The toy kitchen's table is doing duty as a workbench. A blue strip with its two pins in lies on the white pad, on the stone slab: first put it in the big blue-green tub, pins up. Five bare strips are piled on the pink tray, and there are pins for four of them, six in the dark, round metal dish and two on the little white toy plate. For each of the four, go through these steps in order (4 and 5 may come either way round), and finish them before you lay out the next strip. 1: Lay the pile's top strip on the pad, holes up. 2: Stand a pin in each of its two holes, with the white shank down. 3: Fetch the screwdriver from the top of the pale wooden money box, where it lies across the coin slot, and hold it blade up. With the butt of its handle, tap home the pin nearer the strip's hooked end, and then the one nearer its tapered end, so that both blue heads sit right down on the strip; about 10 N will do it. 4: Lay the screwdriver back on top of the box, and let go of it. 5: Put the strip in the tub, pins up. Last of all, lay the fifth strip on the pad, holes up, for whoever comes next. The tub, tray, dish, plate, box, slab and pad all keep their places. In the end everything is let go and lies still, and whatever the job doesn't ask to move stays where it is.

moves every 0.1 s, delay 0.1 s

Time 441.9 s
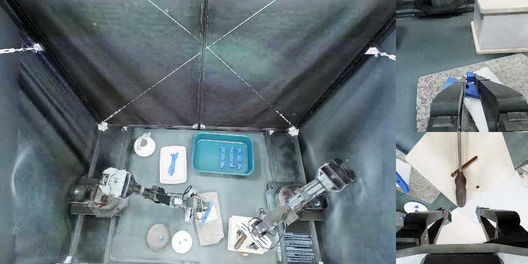C564 R556775251477594474425500566046 L523799292593534491490501401008

L502499504
L502498504
L501499503
hold
hold
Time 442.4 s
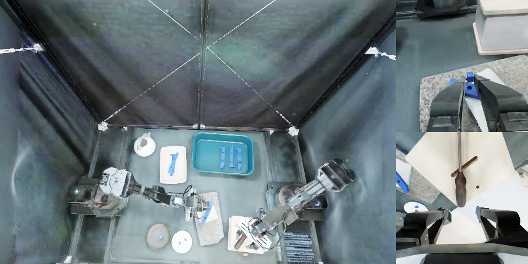C564 R556775251477594474425500566046 L524799293594533491491501400008

hold
L500503500
L500506500
L500509500
L500508500
L500504500
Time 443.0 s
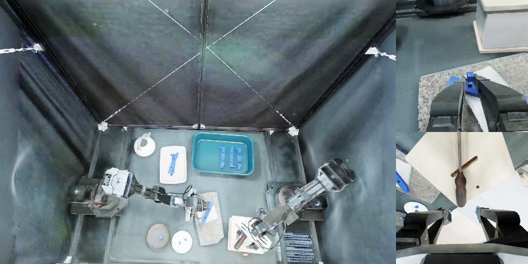C564 R556775251477594474425500566046 L524801293594533492491501400008

hold
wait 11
L500502500
L500504500
L500505500
L500504500
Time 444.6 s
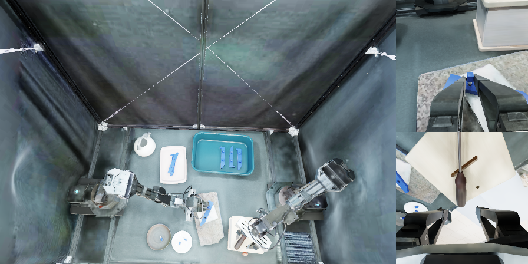C564 R556775251477594474425500566046 L524802293594533492491501400008

L499505500
L500505500
L500504500
L500502500
hold
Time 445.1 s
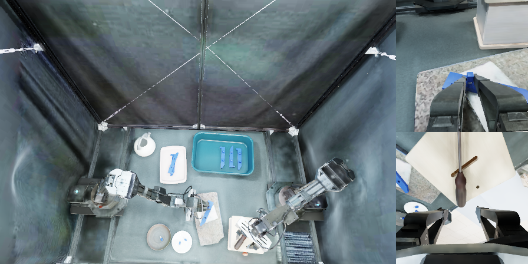C564 R556775251477594474425500566046 L524804293594533492491501400008

hold
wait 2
L500500500500500500514
L500500500500500500511
L500500500500500500506
hold
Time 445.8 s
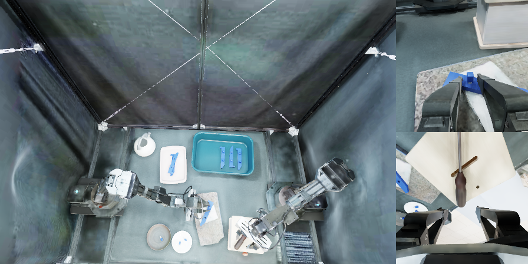C564 R556775251477594474425500566046 L524804293594533491491501400018

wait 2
L490491501
L481483502
L473483495503503507500
L469488486506506514500
L466494478508509517500
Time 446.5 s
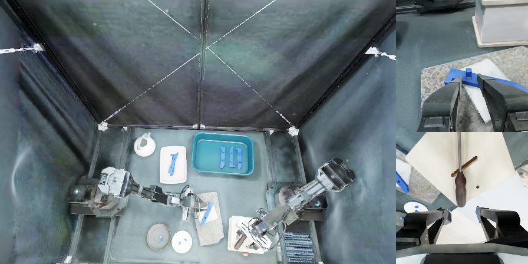C564 R556775251477594474425500566046 L517800293591540491489503401018

L465496473508511518500
L465498472508512519500
L465499475509511519500
L465499476510511518500
L467497475509512517500
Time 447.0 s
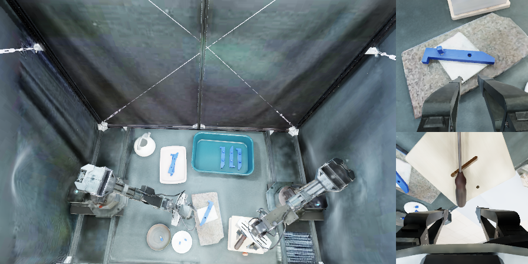C564 R556775251477594474425500566046 L503800283574566485471511405018

L470496475509512516500
L471496476509512516500
L472497477510512515500
L473497478510512515500
L474498478510512515500
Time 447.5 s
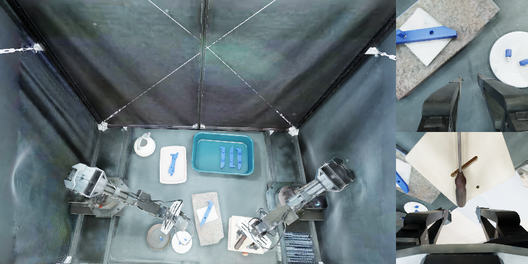C564 R556775251477594474425500566046 L491800274551584485452513413018

L474499479510512516500
L475501480511511516500
L476504481511511516500
L476507482512511517500
L477508484512511517500
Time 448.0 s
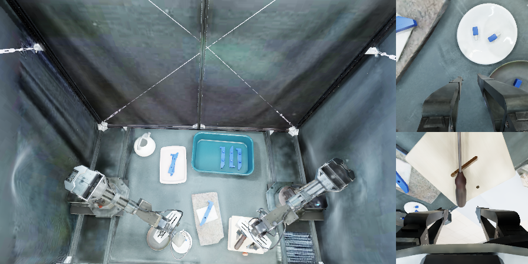C564 R556775251477594474425500566046 L481801266528596492436512425018

L478508485512511516500
L479509485513511516500
L479509485513510517500
L479509486513510517500
L485505490509507511500
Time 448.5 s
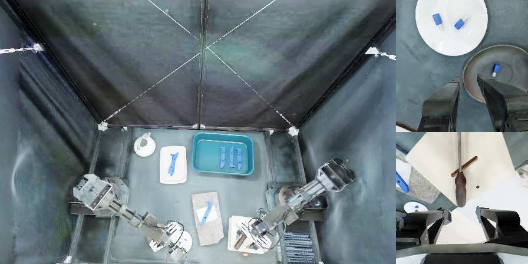C564 R556775251477594474425500566046 L473805260503600508423507437018

L487505492508506509500
L488505492508506509500
L487505492508506510500
L490503492506505507500
L491502494505505506500
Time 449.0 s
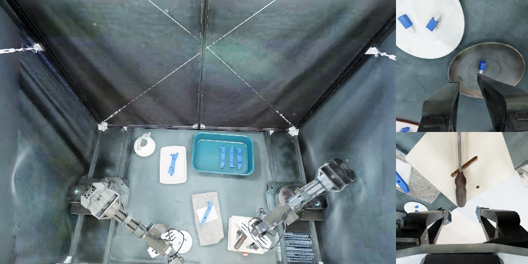C564 R556775251477594474425500566046 L469807258491598518418503443018

L492502494505504506500
L491503494506504506500
L491503494506505506500
L490502493506505506500
L492501495504504505500
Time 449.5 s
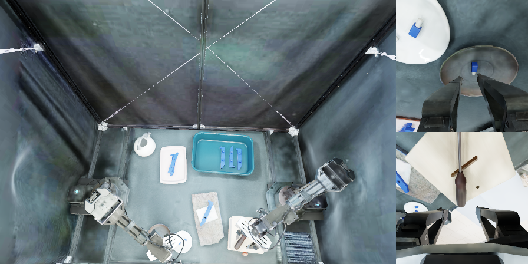C564 R556775251477594474425500566046 L466809256484595526415500448018

L494499497502502503500
L496498498
L497499498
L497499498
L497498498
L497499498
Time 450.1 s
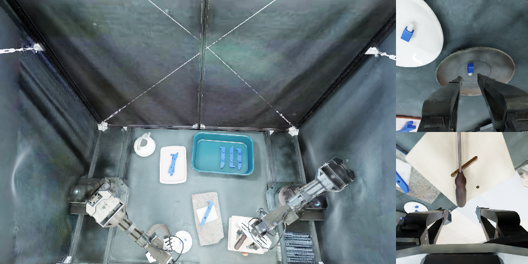C564 R556775251477594474425500566046 L466809255483594528414499449018

L498499498
hold
hold
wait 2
L499503501500502500500
L499506503501503500500
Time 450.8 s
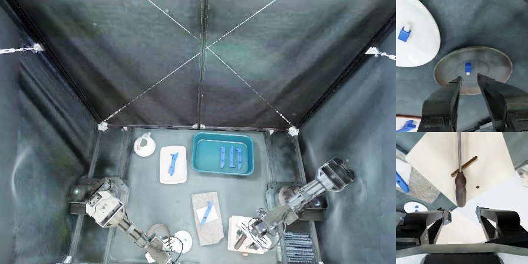C564 R556775251477594474425500566046 L465809255483594528414499450018

L499509504
L498511504
L497509505
L497509504
L497510504
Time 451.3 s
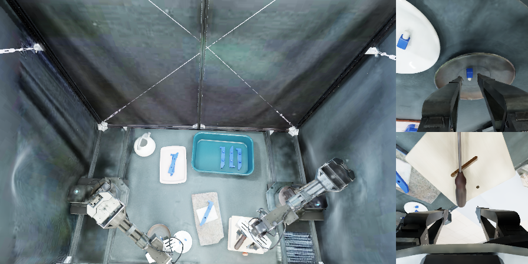C564 R556775251477594474425500566046 L466811255484595528413499451018

L498509504
L497506504
L497504504
L497503504
L497503504
L497502504
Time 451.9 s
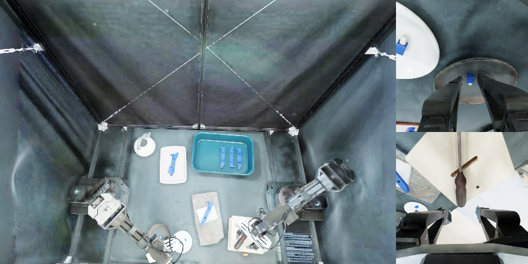C564 R556775251477594474425500566046 L466813255483594529412499452018

L498501503
L499501502
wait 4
L499501500500500500495
L500500500499500500495
L500500500499500500492
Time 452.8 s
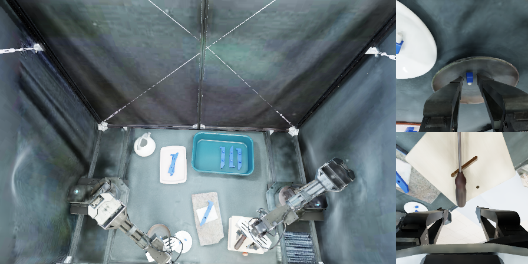C564 R556775251477594474425500566046 L465814255483594529412499452014

L500500500500500500493
L501500501500500499495
L502500501500500499495
L502500501500500499495
L501499501500500500495
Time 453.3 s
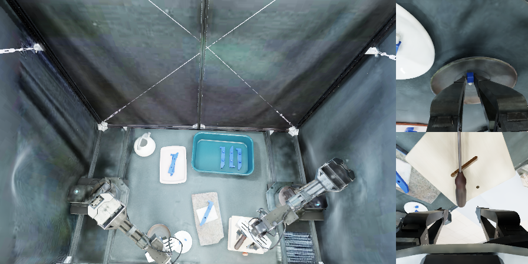C564 R556775251477594474425500566046 L464814255483594529412499452008

L501494501500500500505
L502490501
L502485500
L503481499
L511480500493497492500
L518479502487494486500
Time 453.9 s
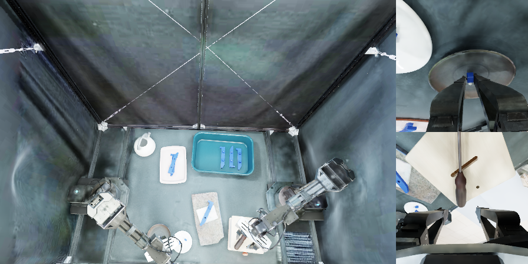C564 R556775251477594474425500566046 L464811256483594529412499452008

L521481506484491483500
L522483507484490482500
L521484507484490482500
L521484507484490482500
L522484507484490482500
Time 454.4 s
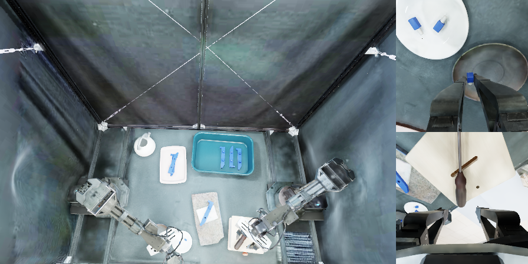C564 R556775251477594474425500566046 L472805259506600507420509441008

L522485507485490483500
L522486508485490482500
L523487508485489482500
L526487509485489482500
L528488510485488482500
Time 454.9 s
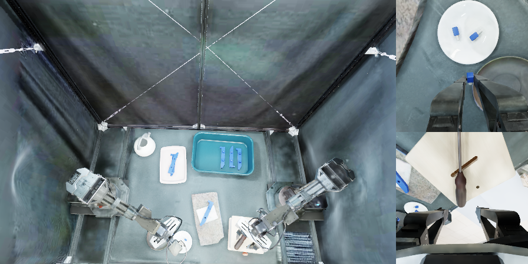C564 R556775251477594474425500566046 L481801263532594489433514428008

L529489512486488482500
L530490512486488482500
L531492513486488482500
L532494514486488482500
L533495515486488482500
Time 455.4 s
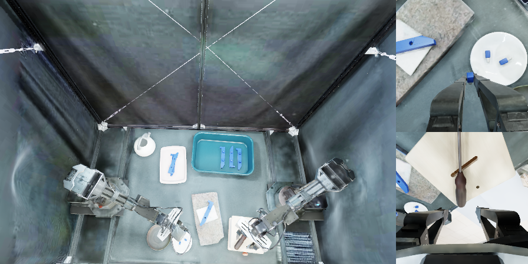C564 R556775251477594474425500566046 L493798268558579479450515415008

L533498516487488483500
L534501517487488483500
L534501517487488482500
L532502516489490483500
L527502514490491485500
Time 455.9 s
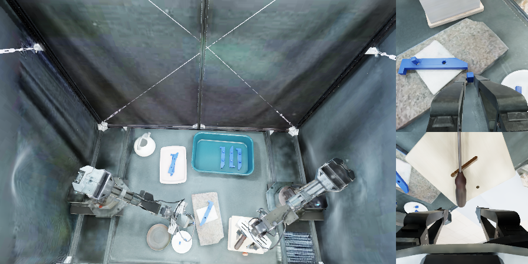C564 R556775251477594474425500566046 L507798275580556478468509406008

L522502513492493488500
L514501509495495493500
L512501508496496494500
L512501507496496494500
L513500508495496493500
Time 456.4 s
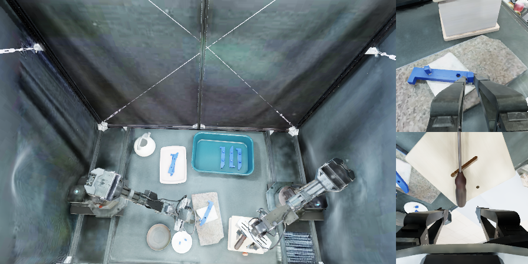C564 R556775251477594474425500566046 L513799278587544480475505403008

L513499507496496494500
L513498507496497494500
L513497506496497494500
L514496506496497493500
L511497505498497495500
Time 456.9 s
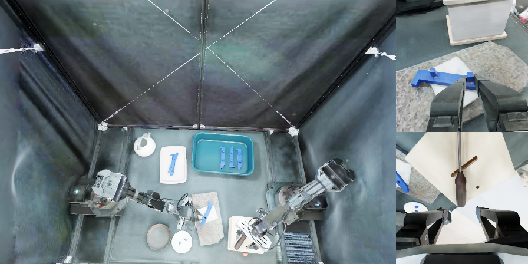C564 R556775251477594474425500566046 L516800280591537481479502402008

L508496504498498497500
L506496502499498498500
L506496502
L506496502
L505496501
